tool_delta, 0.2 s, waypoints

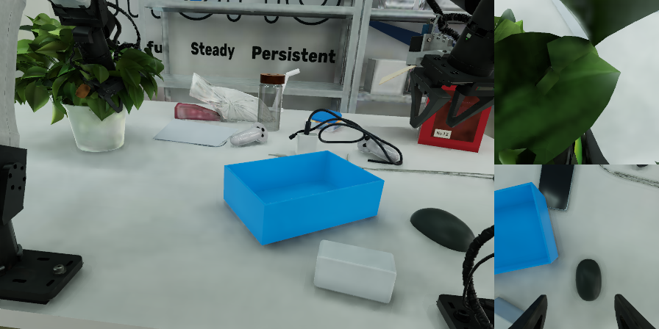R 292 103 507, -10 92 38, 97 0 24, 64. L -309 168 811, 7 89 44, 82 20 -54, 12. Camera 281, 2 35 94, 100 -4 0

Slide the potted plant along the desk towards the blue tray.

R500500500500500500499 L507562483497500499488
